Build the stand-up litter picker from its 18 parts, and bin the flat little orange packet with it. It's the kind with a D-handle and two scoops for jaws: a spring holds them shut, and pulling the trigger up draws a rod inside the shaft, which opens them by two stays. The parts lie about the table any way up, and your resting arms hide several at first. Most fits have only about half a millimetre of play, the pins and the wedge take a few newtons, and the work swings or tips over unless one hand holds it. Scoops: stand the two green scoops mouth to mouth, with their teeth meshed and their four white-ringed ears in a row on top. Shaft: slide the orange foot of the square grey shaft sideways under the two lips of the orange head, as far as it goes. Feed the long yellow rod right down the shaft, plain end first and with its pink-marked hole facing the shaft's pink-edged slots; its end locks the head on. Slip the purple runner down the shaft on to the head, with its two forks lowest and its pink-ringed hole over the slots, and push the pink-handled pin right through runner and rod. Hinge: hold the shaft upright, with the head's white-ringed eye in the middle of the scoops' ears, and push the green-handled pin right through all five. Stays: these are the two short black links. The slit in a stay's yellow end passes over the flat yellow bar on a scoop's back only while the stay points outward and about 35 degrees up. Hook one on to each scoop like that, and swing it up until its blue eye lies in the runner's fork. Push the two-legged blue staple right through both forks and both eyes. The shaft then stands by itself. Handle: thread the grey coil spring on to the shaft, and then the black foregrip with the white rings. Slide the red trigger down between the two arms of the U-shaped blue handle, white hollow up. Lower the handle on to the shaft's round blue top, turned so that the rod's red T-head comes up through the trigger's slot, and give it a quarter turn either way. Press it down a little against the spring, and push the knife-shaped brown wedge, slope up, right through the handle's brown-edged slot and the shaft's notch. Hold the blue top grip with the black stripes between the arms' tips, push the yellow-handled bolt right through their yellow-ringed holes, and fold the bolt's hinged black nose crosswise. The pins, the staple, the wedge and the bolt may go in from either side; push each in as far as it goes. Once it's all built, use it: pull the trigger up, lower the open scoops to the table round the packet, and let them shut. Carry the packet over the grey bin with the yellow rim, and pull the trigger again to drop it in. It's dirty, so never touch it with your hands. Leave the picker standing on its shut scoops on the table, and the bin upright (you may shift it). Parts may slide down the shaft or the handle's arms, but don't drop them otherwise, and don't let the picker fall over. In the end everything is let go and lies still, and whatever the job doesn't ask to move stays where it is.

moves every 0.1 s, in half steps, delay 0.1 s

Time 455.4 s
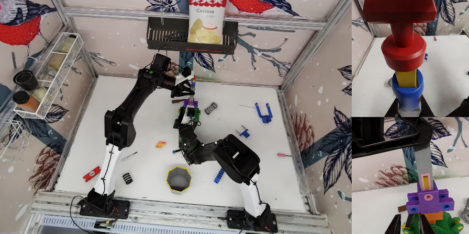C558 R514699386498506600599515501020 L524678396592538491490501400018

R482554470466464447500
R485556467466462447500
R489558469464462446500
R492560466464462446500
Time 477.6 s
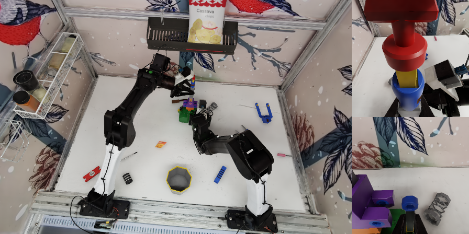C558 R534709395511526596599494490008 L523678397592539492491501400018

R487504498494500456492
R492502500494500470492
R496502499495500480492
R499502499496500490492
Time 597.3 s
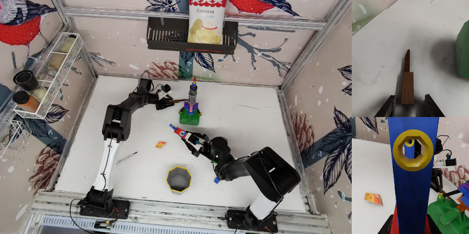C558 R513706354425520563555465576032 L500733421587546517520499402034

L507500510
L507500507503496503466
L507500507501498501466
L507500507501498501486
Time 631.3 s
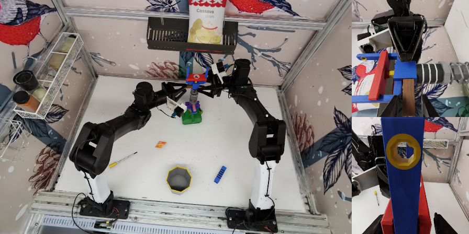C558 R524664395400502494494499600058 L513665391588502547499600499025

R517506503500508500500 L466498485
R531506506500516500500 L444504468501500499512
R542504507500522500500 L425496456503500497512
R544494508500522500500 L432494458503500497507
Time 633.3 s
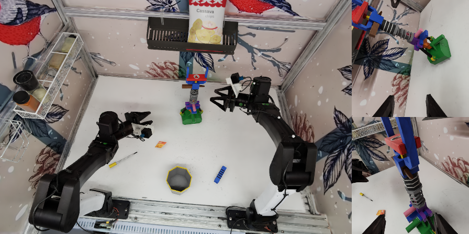C558 R543672384411526538544527585058 L473685364573527563515583446037

R516548459464522485486 L450560448452488493500
R513546462465520487492 L456556451458490493500
R511548459462520487500 L454558447455490493500
R509550455459522486500 L455564441451490492500
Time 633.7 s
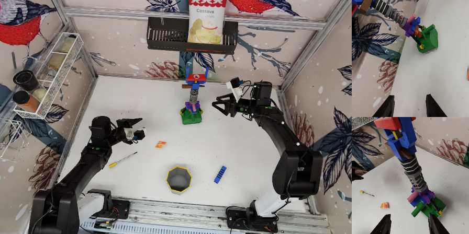C558 R545676379417537541554535577044 L465690360569536563521573435037

R509548458462520489500 L461556445456492492500
R509548455461522488500 L460560441455490491500
R512550455459524486500 L457564435452490491500
R511546459462520489500 L463556441458492491500
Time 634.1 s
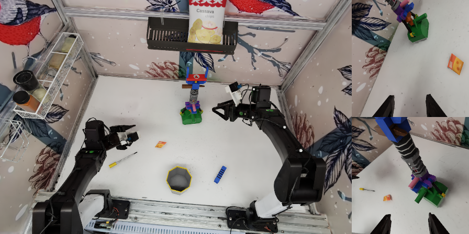C558 R546681373423548542562542566044 L456697354564546562529559425037

R512548455461522488500 L462556437455492491500
R514550451458524488500 L463558433454494489500
R511548454462522489500 L469550439461494491500
R511546451462522489500 L469548436459496489500
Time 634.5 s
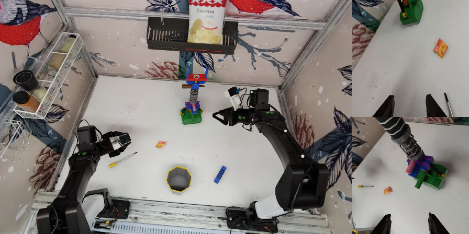C558 R547685367430559540570548552044 L447705348559557557538543418037

R514550451459524486500 L467546434458494488500
R512546455463522488500 L471538441463496488500
R514548451461524488500 L471532441463496488500
R515550447458524488500 L472532439462496487500
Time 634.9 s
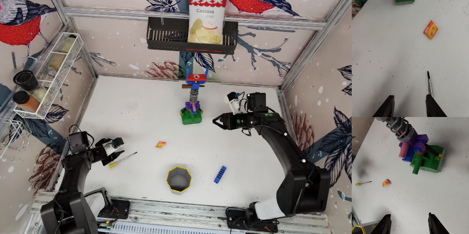C558 R548689362437569536577551538044 L440713341556566550545526415037

R512544452462522489500 L476526446468496487500
R514546448461524488500 L476528440465494487500
R515548444459526486500 L472530436462494487500
R514542451463522488500 L477524444466494488500
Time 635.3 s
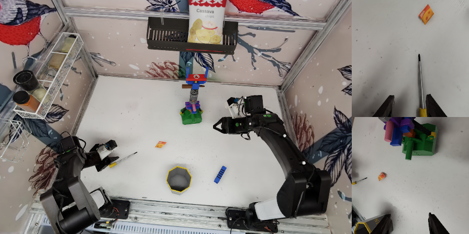C558 R550694356444578529583551522044 L432718334556571543553509416037

R515546447461524485500 L495514457476500490500
R515550441456526484500 L512500472487504493500
R518554432451530483500 L513494482493504493500
R518558427447532482500 L512494486493502493500
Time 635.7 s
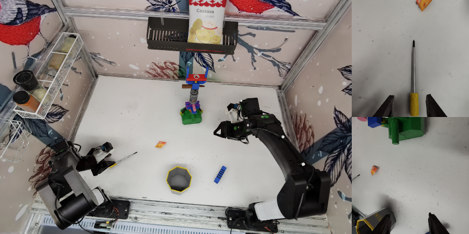C558 R551698349452585520587548506044 L430721331556574538554502416037

R523560423445532481500 L510492487496502493500
R521560421444532479500 L510492487496502493500
R521564418442532478500 L509494489496502493500
R523566417438534476500 L509496492496500493500
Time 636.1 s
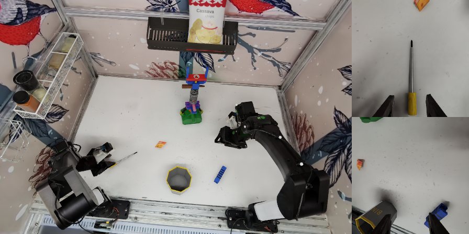C558 R552703340460591508590541485044 L431720330557573536553501415037

R523568414438534476500 L507496496
R524564416438534476500 L504496499
R520550434452524482500 L501496501
R518544438455522482500 L500498503
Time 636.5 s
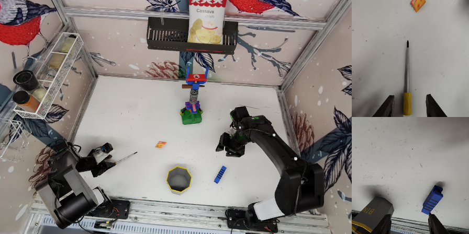C558 R554710332468594491590527465044 L431720329559573535553498415037

R517540440458520482500 L501498504
R517540437458520482500
R514536445466516485500
R514532448468514487500
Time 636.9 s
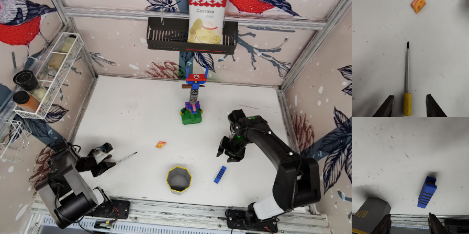C558 R555713327471594481588518455044 L431720329559572535553498415037

R512528452471514487500
R512530452471512487500
R512530452471512487500
R514528454469512488500
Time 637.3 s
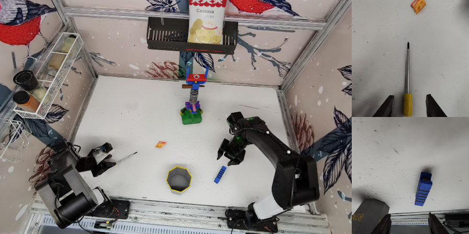C558 R556715324472593477586513450044 L431720329559572536553498415037

R514526454469510488500
R514524454472510488500
R514522456475508488500
R513518462479506490500
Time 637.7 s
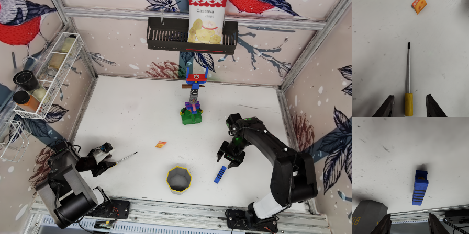C558 R556717322473592472584508447044 L431720329559572536553499415037

R512516466480504491500
R511516468482504493500
R511516468482504493500
R511516468482504493500
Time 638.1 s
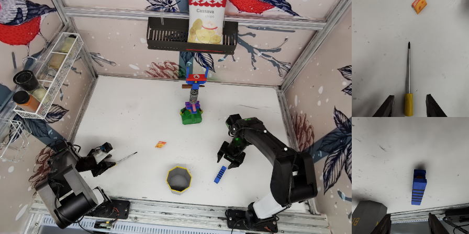C558 R556717322473592471584507446044 L431720329559572536553499415037

R509512472485502493500
R507506482490502496500
R504502490
R501500496
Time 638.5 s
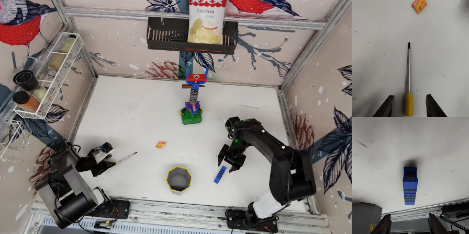C558 R557719318475590465583501444044 L431720329559572536553499415037

hold
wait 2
R497510500 L496510496501500499500
R496522499 L492520494504500496500
R494534497 L489530494506502492500
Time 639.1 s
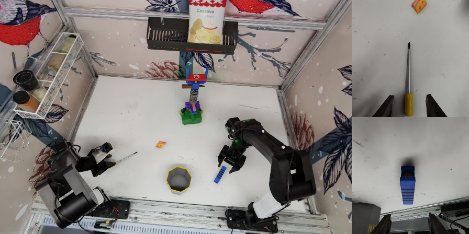C558 R558719317476590464583500444044 L431721329559572536554498416037

R491542503 L487536493507502490500
R489542508 L490536496511504492500
R488542511507500502500 L492532497511504495500
R488530514507500502500 L496522499511504497500
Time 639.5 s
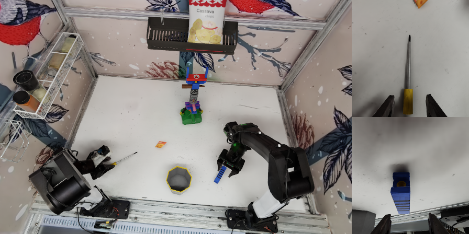C558 R557725315477589462583498444044 L429727328563568537554495416037

R490528513508500503500 L499520501510504499500
R490524513508500503500 L501518501508504500500
R491526508507500502500 L503520497
R490522510506500503500 L503518497
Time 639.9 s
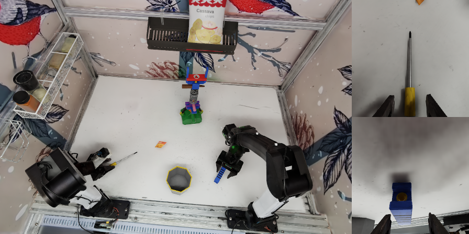C558 R557729314477590463583498444044 L428729328564567538553498415037

R491522511506500503500 L503518497
R491522511506500503500 L501518499
R491522508506500503500 L503520497
R491518508506500503500 L503514497
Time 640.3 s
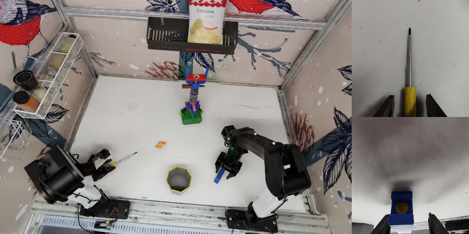C558 R557732314477590463583498444044 L428732328564567538553498415037

R491512508506500503500 L503510497
R491508511506500503500 L503504497
R493506510506500503460 L504504496500500497463
R493504510506500503460 L506502494500500497463
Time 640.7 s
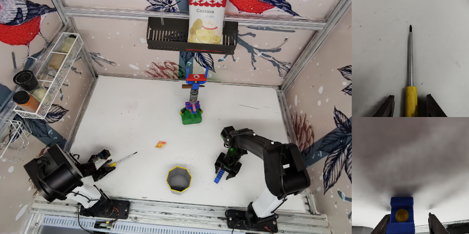C558 R556732314477590463583499444022 L428733329563567539553499415016

R493504507503500503478 L506502494500500497484
R493504507503500503481 L504502496499500499488
R493504507503500503481 L503502497499500499488
R493504507503500503481 L500500497499500499487
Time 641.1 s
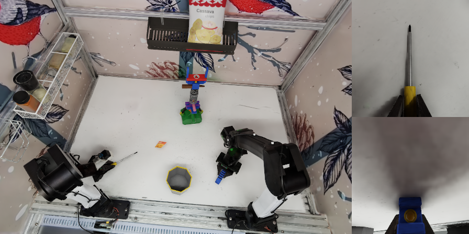C558 R556733314477590464583498444020 L429733328564566539553499415013

R493504507 L500500497
R493504507
R494504506
R496504507
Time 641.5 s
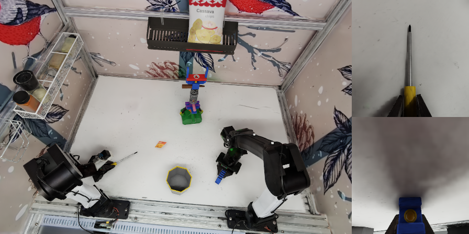C558 R556733314477590464583498444020 L429733328564566539553499415013

R496504507
R494504506
R494504506
R496502504
R496502504
R496502504
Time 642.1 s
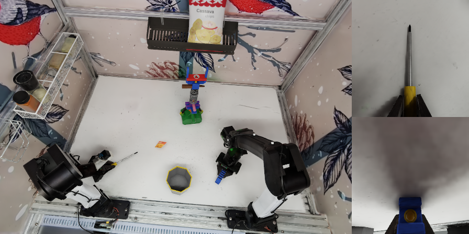C558 R556733314477590464583498444020 L429733328565566539553498415013

R496502504
R496502504
R496502504
R496502504
R496502504
R496502504
R496502504
R498478507 L505474511
R501454513 L512448521
R494414528511504509490 L523420541513504504490
R489376538517506512490 L533404554521504505490
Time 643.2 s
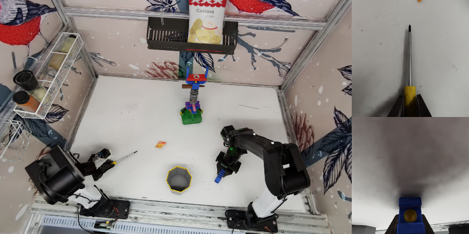C558 R555730318475591466583502444020 L429728331563567539551502414013

R482354536524510519490 L543404562531506503490
R477350533526514525490 L547404569538506502490
R473358529528516529490 L549406575544508502490
R468362530528518532490 L545402582549508502490
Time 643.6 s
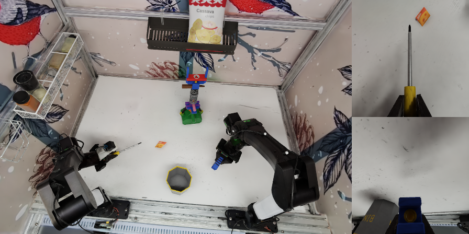C558 R549711327463592485579523443020 L436715338561565545544519412013

R467360538530520532490 L542398587554510504490
R465358542533520535490 L542392590557510504490
R465356542536522535490 L543388591561512505490
R465354545537522536490 L543384591562512507490
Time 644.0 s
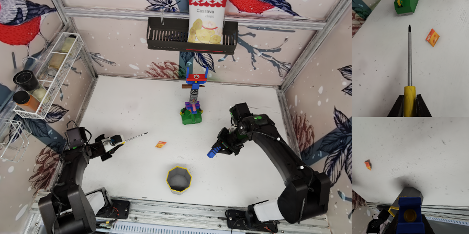C558 R543693334448585503569544443020 L444704348563557553537538415013

R464352549540522536490 L542380593563512508490
R462346556545520538490 L541378591565510510490
R461344554546520536490 L541376591566510511490
R459340556547520538490 L541378591566510511490
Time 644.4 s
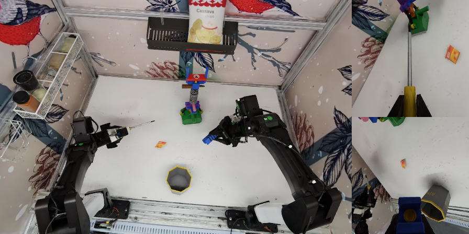C558 R537676342436573522555564446020 L451691358565546560528560425013

R461336557549520539490 L541378591566510511490
R463332557552522539490 L541374589569510511490
R466328563554524539490 L542372584569510511490
R481362546543518531490 L531396561556506507490
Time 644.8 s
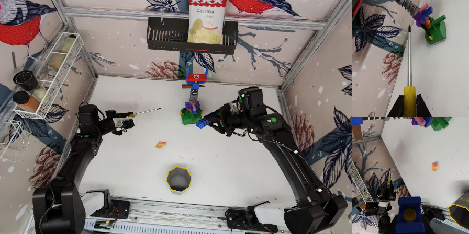C558 R529660350427556539538581455020 L457679370568535565519577439013

R486356552546522528490 L533394560558506508490
R497364572548530526490 L536390560559508510490
R497360595552538525490 L544374572566512511490
R505376609552544522490 L544372569569512511490
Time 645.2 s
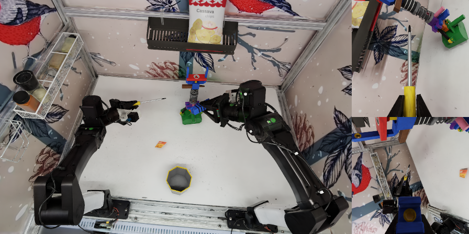C558 R525646359425540553525591466020 L462669379570526567512588454013

R510394615546546519490 L541378560566510511490
R516406598541542516490 L536394549558508508490
R519404590541540516490 L537394547558508508490
R522402581542540515490 L539390549558510508490
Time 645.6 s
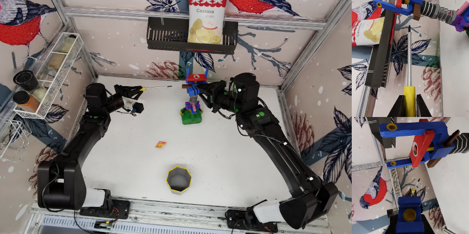C558 R523643374433529568516595474020 L468659387573515567505596473013

R523406567539534515490 L536400540554510507490
R524410566538534513490 L549408531548508504490
R526414567536534515490 L562420521542506504490
R524416551534530512490 L555432514534504501490
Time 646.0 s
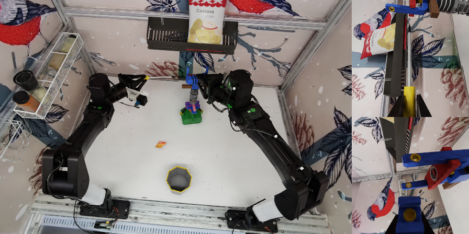C558 R522640384441520578510598483020 L474651394576508565500599488013

R523418550532530513490 L532442508528500498490
R526418547532528513490 L510452504523498498490
R525418540531526512490 L504454504521498496490
R526426536528524512490 L503456503518498496490
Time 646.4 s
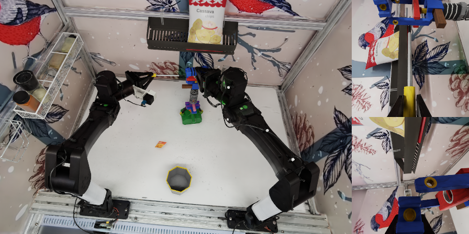C558 R522639391448513584506599489020 L479649394577506563498600492013

R525430532528522512490 L503456503518498496490
R525430526527520510490 L503460503517498495490
R525436517522518509490 L501468501513498496490
R525444509520514509490 L501480501509500497490
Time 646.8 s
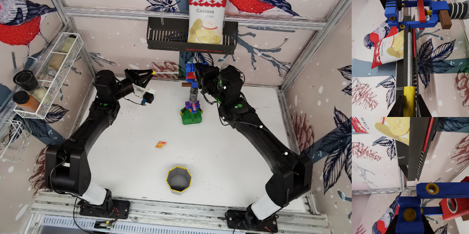C558 R522639395452508587504600493020 L478645395576501565499600499013

R525448503518512507490 L500490500
R525458503517512506490
R525474503513512504490
R524478502510510504490 L501504499
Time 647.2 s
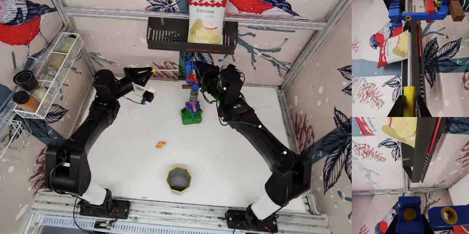C558 R522638396453504588503600497020 L478643395576499565500600502013

R524472502510510504490 L500506500
R524472502508510503490 L501506499
R524472502508510503490 L501506499
R524472502508510503490 L501504499
